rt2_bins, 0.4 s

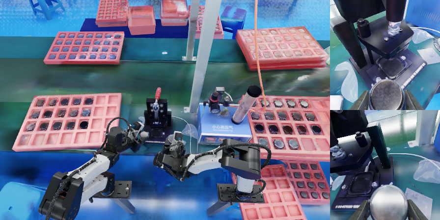R 221 14 88, 93 9 -36, 1 -98 -22, 51. L 246 163 90, 63 -62 -47, -69 -73 2, 48. Camera -196 35 978, 56 2 -83, 3 -100 0

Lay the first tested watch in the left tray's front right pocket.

0 133 143 127 113 116 187 125 150 197 151 129 75 160 133
